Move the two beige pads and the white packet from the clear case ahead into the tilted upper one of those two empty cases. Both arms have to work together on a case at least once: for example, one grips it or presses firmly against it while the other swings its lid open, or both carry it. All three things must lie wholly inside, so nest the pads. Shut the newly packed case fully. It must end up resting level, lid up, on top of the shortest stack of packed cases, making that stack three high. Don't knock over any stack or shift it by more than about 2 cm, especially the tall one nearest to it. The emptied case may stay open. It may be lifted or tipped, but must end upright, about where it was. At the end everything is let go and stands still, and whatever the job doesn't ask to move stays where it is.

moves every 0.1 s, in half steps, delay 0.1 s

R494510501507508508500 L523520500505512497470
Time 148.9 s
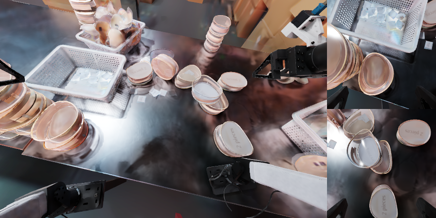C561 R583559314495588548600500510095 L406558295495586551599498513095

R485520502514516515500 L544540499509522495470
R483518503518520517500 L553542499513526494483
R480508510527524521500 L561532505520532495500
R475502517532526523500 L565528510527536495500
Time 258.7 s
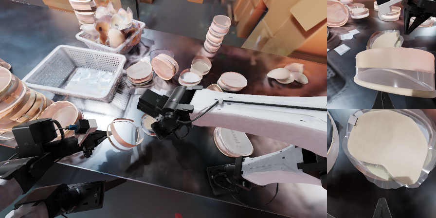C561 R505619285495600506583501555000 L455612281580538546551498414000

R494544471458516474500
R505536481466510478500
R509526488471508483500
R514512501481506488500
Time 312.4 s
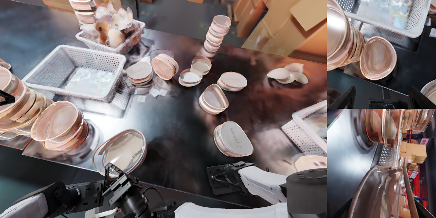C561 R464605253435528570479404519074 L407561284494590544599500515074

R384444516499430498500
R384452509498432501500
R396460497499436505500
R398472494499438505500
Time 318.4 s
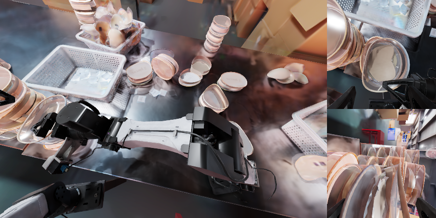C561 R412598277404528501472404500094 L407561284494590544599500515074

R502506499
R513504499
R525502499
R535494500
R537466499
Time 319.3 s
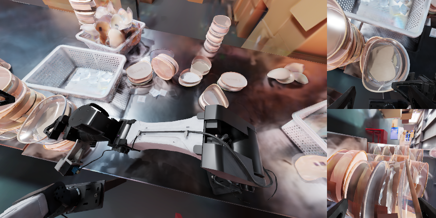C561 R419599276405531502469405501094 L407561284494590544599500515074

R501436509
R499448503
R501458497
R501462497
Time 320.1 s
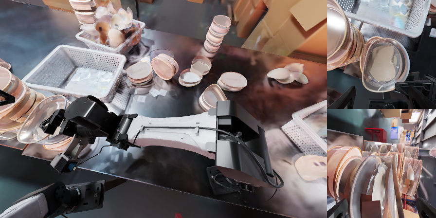C561 R420594278405531502469405501094 L407561284494590544599500515074

R500486500
R500504500
R500514500
R500512500
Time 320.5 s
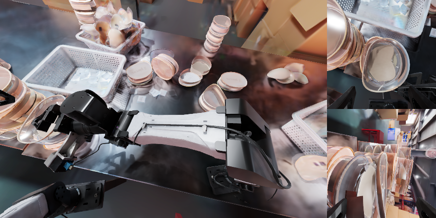C561 R420589278404529501471404500094 L407561284494590544599500515074

R500510500
R498508501
R498508501
R498508501
R498508501
R500508500
R500508500
R498508501
R500508500
R500506500
R500508500
R500508500
R498506501
R495508503
R490510506
R488512507
R486508511
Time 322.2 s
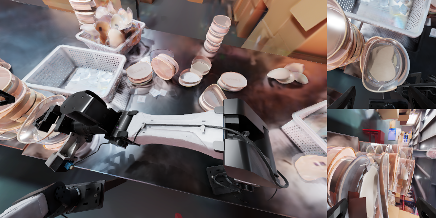C561 R419591278405530501470405500094 L407561284494590544599500515074

R484504512
R486500511
R485502514
R486502515
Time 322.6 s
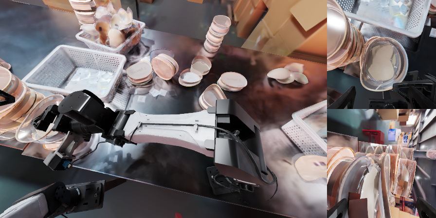C561 R417591279404529500471404500094 L407561284494590544599500515074

R487504517
R488504519
R488506519
R491506517
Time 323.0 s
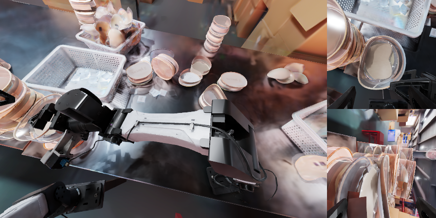C561 R415590279404529499471404500094 L407561284494590544599500515074

R495508515
R498508513
R498508513
R498508513
R498508513
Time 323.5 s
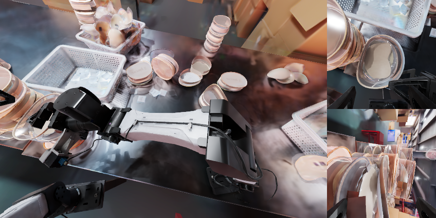C561 R414590280404529499471404500094 L407561284494590544599500515074

R498508513
R499508510
R501508509
R501508506
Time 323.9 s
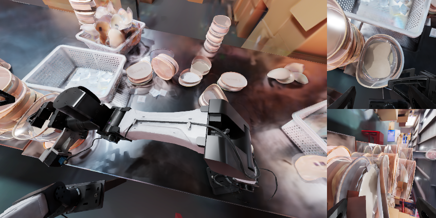C561 R414590280404529499471404500094 L407561284494590544599500515074

R501508506
R501508506
R501506506
R501508506
R501508506
R501506506
R501506506
R501506506
R500500500500500500500
R500500500500500500500
R499494491
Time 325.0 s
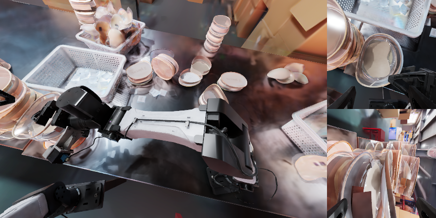C561 R414592283405530502470405500094 L407561284494590544599500515074

R497490488
R499490487
R499490487
R510484485
R521480485
R549470484
R569444479500494507500
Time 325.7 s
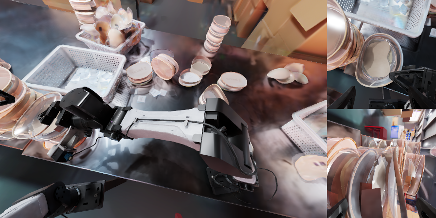C561 R416597284406534504466406501094 L407561284494590544599500515074

R561408473502492515500
R563396469500490516500
R560402468500488516500
R564412466501488513500
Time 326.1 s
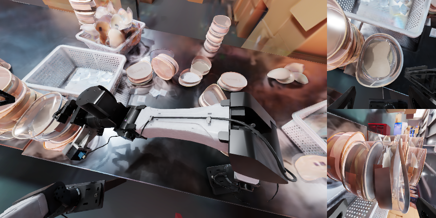C561 R427594286407536506464407502094 L407561284494590544599500515074

R542418465500486516500
R534422463500486516500
R533430462499484514500
R536436462501486513500
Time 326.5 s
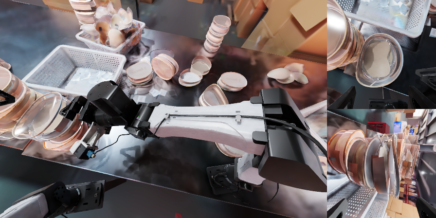C561 R434590286407536507465407502094 L407561284494590544599500515074

R532430464500486516500
R527428463500486516500
R521430462500486516500
R519434463500486516500
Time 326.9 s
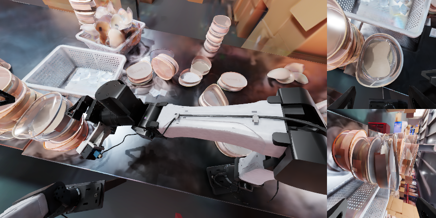C561 R438589286407536507464407502094 L407561284494590544599500515074

R522436463501486513500
R523436465501486513500
R517436466499486514500
R513442464499486514500
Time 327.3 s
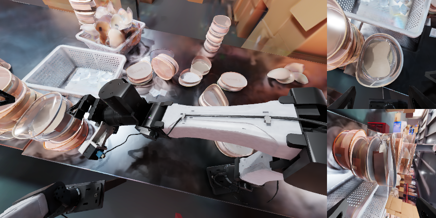C561 R440587286407535507465406502094 L407561284494590544599500515074

R508450463498484513500
R508452463500486512500
R506450464500486512500
R506450464500486512500
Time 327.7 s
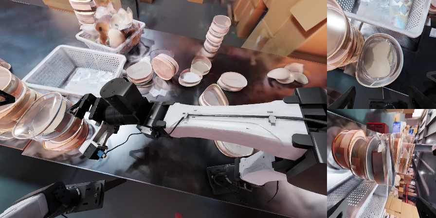C561 R441586286406534507466406502094 L407561284494590544599500515074

R505454466500488512500
R503468475501490509500
R501486486499494505500
R497500490
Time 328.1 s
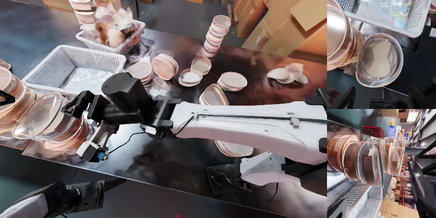C561 R442579283404529502471404500094 L407561284494590544599500515074

R497506495
R496506498
R497506499
R498506501
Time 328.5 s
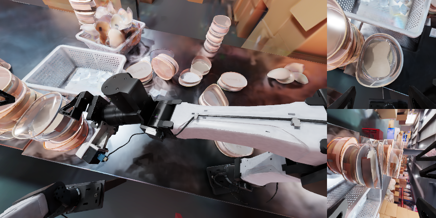C561 R442579282404529501471404500094 L407561284494590544599500515074

R499506503
R499506503
R499506503
R499508503
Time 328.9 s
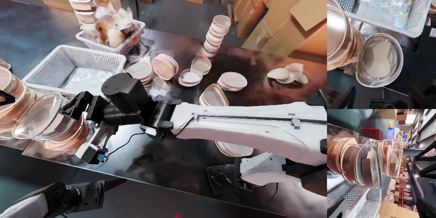C561 R442579282404528501472404500094 L407561284494590544599500515074

R499506503
R499506503
R499506503
R499506503
R499506503
R499506503
R499506503
R499504503
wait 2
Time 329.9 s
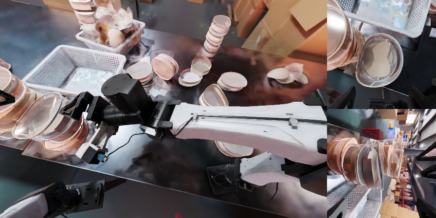C561 R442580282404529501471404500094 L407561284494590544599500515074

hold
hold
hold
hold
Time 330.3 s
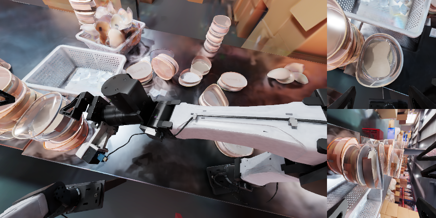C561 R442580282404529501471404500094 L407561284494590544599500515074

hold
hold
hold
hold
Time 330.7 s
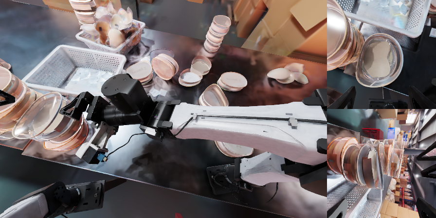C561 R442580282404529501471404500094 L407561284494590544599500515074

hold
hold
hold
hold
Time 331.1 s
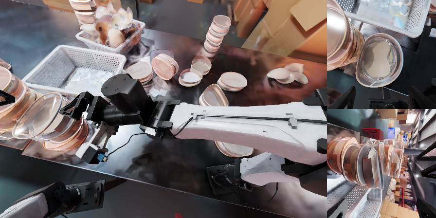C561 R442580282404529501471404500094 L407561284494590544599500515074

done
